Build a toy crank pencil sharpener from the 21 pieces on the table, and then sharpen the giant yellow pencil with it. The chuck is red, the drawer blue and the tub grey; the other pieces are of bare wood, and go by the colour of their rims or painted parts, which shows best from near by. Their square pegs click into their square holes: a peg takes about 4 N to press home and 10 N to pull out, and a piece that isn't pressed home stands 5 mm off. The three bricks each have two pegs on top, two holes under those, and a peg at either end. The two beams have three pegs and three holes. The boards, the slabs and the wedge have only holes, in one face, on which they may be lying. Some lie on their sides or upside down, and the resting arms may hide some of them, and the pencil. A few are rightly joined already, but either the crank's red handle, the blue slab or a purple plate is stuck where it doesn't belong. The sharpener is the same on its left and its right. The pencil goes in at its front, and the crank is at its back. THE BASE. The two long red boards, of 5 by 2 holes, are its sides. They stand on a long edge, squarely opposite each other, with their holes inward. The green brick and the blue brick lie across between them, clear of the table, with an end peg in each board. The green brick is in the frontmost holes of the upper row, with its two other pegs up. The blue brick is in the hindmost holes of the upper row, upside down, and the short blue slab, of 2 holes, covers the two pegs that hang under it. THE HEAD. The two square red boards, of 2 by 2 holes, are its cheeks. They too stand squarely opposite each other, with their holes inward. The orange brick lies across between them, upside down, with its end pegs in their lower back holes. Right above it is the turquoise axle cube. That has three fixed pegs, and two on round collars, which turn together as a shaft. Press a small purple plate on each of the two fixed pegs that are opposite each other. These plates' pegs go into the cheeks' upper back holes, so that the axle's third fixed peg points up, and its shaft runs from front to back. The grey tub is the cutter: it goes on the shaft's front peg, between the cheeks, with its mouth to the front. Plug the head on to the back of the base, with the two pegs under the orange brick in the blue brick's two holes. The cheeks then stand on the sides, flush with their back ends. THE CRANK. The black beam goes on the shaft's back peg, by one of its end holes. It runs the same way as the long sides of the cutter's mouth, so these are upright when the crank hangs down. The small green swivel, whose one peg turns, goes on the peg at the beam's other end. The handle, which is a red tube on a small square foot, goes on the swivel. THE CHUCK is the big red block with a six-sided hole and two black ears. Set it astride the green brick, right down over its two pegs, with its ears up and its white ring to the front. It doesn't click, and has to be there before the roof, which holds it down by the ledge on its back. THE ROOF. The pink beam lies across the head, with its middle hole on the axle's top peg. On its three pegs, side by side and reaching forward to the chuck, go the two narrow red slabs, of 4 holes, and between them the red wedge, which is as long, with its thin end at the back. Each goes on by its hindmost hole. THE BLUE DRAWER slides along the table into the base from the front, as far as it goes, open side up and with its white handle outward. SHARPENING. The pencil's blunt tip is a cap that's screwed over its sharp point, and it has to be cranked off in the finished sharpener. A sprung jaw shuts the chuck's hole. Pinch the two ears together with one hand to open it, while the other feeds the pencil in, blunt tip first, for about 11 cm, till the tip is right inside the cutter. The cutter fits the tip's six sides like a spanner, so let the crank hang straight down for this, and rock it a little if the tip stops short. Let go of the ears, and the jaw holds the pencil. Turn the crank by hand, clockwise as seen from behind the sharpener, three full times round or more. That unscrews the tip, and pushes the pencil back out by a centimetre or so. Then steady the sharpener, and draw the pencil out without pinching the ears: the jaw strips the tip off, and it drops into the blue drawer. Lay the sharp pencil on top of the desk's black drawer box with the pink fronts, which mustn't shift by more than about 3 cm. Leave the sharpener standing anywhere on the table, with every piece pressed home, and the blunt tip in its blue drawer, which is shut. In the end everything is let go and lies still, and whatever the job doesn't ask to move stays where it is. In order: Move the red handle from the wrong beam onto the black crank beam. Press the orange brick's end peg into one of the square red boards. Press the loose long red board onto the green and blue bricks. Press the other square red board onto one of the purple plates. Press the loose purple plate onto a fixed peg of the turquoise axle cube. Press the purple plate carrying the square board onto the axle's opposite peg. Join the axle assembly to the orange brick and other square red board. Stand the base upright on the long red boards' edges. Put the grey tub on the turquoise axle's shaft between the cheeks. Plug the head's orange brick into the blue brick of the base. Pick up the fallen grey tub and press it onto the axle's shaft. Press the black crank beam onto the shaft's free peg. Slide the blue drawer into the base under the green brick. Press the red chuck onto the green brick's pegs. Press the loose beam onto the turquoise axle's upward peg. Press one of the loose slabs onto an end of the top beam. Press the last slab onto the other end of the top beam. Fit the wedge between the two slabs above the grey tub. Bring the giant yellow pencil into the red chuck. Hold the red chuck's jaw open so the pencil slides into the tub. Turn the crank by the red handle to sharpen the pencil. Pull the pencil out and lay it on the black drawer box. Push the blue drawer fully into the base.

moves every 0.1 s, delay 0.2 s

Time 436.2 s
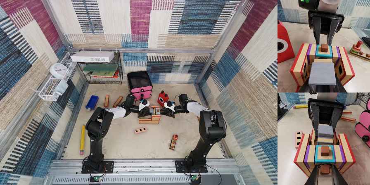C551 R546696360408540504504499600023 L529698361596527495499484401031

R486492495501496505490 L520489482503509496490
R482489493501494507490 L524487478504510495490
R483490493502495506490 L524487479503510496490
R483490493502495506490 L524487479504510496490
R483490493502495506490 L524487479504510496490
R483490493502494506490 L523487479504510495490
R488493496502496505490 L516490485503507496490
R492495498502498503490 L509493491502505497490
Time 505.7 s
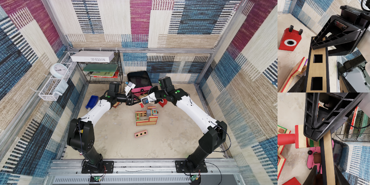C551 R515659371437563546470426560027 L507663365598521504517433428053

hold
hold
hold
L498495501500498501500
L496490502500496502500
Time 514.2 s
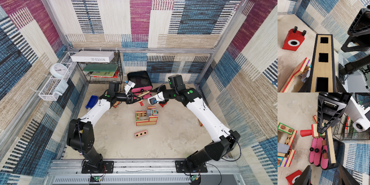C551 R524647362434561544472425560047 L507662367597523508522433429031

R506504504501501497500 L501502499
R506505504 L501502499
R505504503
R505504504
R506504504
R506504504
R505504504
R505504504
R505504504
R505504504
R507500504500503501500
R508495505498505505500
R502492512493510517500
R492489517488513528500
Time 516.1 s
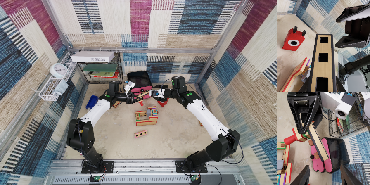C551 R524648370424545547509436576053 L507662366597523508522433429031

R495463494474497550500
R501465483474492546500
R504469475473488542500
R507475464473483537500
R510479457473480533500
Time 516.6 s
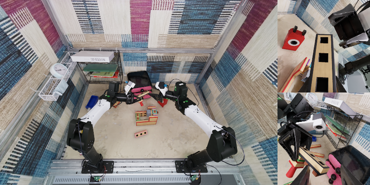C551 R523646371410513541538483591053 L507662366597523508522432430031

R512485450473478527500
R512488446474477522500
R505488452480480516500
R499488460485484511500
R492487475492490507500
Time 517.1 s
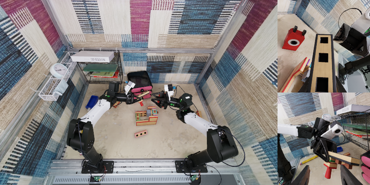C551 R525647359403492521518527595053 L507662366597523508522432430031

R487490485496495505500
R489494492498498503500
R494495497
R498496502500503502500 L501487496504500498490
R499496502500503502500 L503473491508501495490
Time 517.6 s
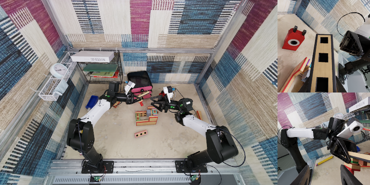C551 R522645349401486507501540592053 L507662366597523508522432430031

R499496502500503502500 L504458482514502490490
R499496502500503502500 L506445473520503486490
R499496502500503502500 L505455468521505485490
R499496502500503502500 L504468469521505486490
R499496502500503502500 L502484475517505488490
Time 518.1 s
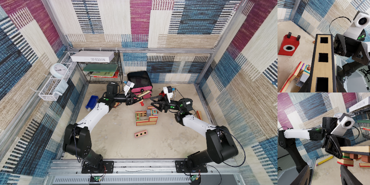C551 R522645349401486507501540592053 L507654361599514509516438423031

R499496502500503502500 L501491479515504490490
R499496502500502502500 L501490483513503492490
R500498502 L500487484513502493490
L500485486512502494490
L500487488510501495490
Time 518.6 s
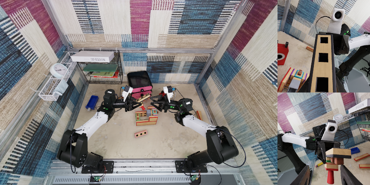C551 R522644350402485509502539592053 L508653352600502505505447415031

L500489493507501497490
L501491496505500498490
L500492498504500498490
L500493498503499498490
L501494498503499499490
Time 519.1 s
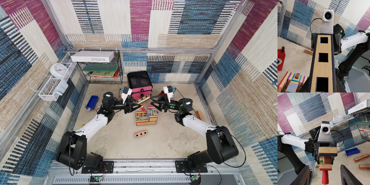C551 R522643350402484509502539592053 L507651349600497503502453412031

L501494499
R499502501 L501493499
R499502501 L500494500
R499502501 L501494500
R499502501 L501494500
R499502501 L500494500
R499502501 L501494500
R499502501 L501494500
R499502501 L501494500
R492503502498499499500 L501494500
R484504503496498498500 L500495500
R478501504497498498500 L500495501
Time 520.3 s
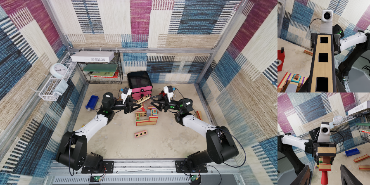C551 R522643350402483509502539592053 L507651348600496503501454411031

R476498505 L500496502
R479497505 L500497502
R481497505 L500497502
R486499506 L500497502
R489499505 L500497502
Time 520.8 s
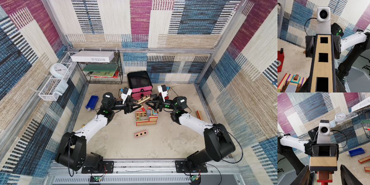C551 R513643350401485506499542591053 L507650348600496503501455411031

R494499505 L500497502
R497499503 L500497502
R499499503 L500498502
R499499502 L500498502
L500498502
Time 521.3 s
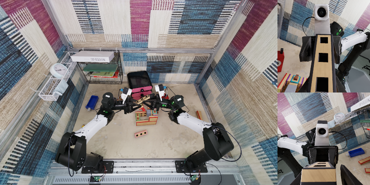C551 R510643351401485508501543590053 L507650348600496503501455411031

L500498502
L500498502
L500498501
L500498501
hold
hold
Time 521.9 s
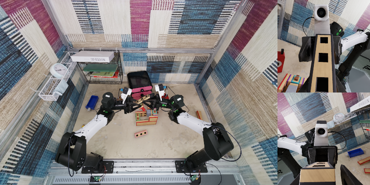C551 R510643351401485508501542591053 L507649348600496503501455410031

hold
R500500499500500500460
R500500499500500500460
R500501500499500499465
R501501501499501499470 L501499497
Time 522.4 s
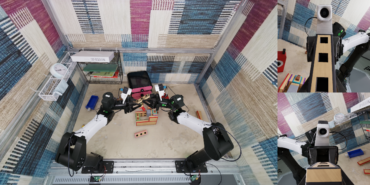C551 R510642351401485507501541591033 L507650349600496505503455411031

R501501501499501499470 L501498498
R501501501499501499470 L501498497
L501499497
L501499497
L501499497
L501499497
L501499497
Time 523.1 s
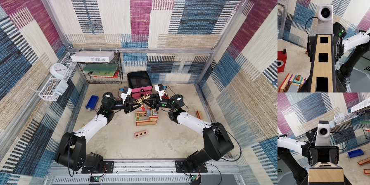C551 R510642351401486507501541591031 L507650349600496506503455411031

L501499498
R501502501 L501499498
R501502501 L500499498
R500502501 L501499498
R500502501 L501499498
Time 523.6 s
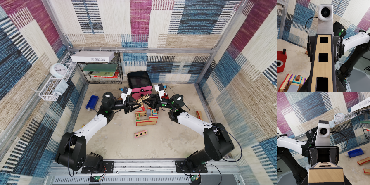C551 R510642351401486507501541591031 L507649349600496505503455411031

R500502501 L500499498
R500502501 L500499498
R500502501 L501499498
R500502501 L500499498500502500523
R500502501 L500499498500502500523
R500502501 L500499498500502500521
R501499498
R501497497 L500502501
R501497497502498502490 L500502501
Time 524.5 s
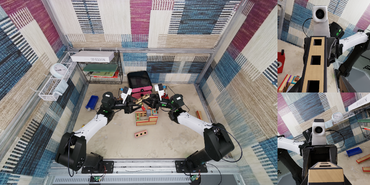C551 R510643352401487510503543590031 L507649348600496503501456410052

R501498496502498502490 L499502501
R501497497502498502490 L500502501
R501497497 L491502501
R501497497 L482503501
R501497497 L474503499
R501498497 L470504498
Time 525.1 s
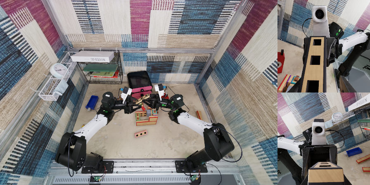C551 R510643352401487510503543590031 L507649348600496503501456410053

R501498497 L470508496
R501498498 L471511495496501500500
R501498498 L480511496496501500500
R501498498 L489510497495501500500
R501497498 L496508498495501500500
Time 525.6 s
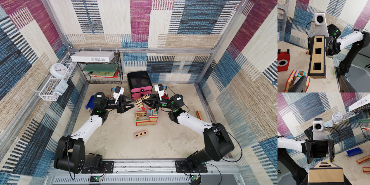C551 R510643352401487509503543590031 L496647348600495504501459409053

R501498498 L497509500495500500500
R501498498 L497510501495499500500
R501498498 L497511502494498500500
R501497498 L497511502494498501500
R501497498 L497511503494498501500
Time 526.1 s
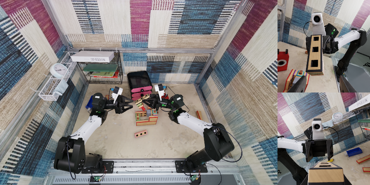C551 R510643352401487509503543590031 L495647347600495501499460408053

R500498498 L497511503494498501500
R500498498 L497511504494498500500
R501498498 L497510504494498500500
R501498498 L497510504494498500500
R501498498 L497511504494498501500
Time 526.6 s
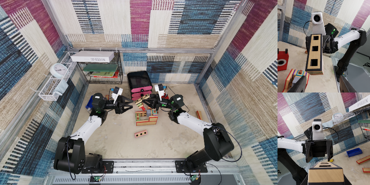C551 R510643352401487509503542591031 L495647347600495501499460408053

R501498498 L497512504494498501500
R501498498 L497512504494498501500
R500498498 L497511504494498501500
R500499498 L497511504494498500500
R500499498 L497510504494498500500
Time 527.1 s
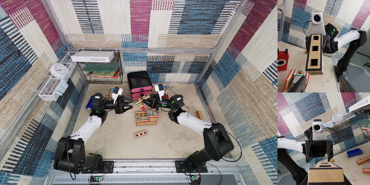C551 R510643352401486509503542591031 L495647347600495501499460408053

R500499498 L497510503494498500500
R500499497 L497511504494498501500
R500500497 L497512504494498501500
R500500498 L497512504494498501500
R500500498 L497511504494498501500
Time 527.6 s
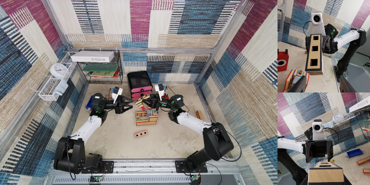C551 R510643352401486509502542591031 L495646347600495501499460408053

R500499498 L497510504494498500500
R500500498 L497510504494498500500
R500500498 L497510504495498500500
L497511504494498501500
L497512504494498501500
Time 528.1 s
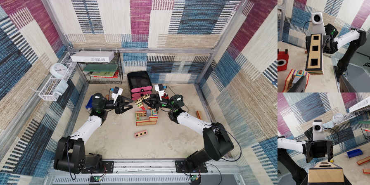C551 R510643352401485509502542591031 L495647347600495501499460408053

R500500498 L497512504493498501500
L497511504494498500500
L497510504494498500500
L497510504495498500500
L497511504494498501500
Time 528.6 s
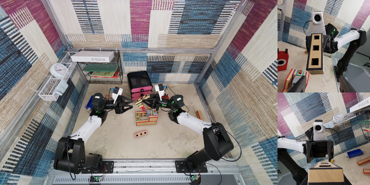C551 R510642352401485508502541591031 L495647347600495501499460408053

L497512504494498501500
L497512504493498501500
L497511504494498501500
L497511504494498500500
L497510504495498500500
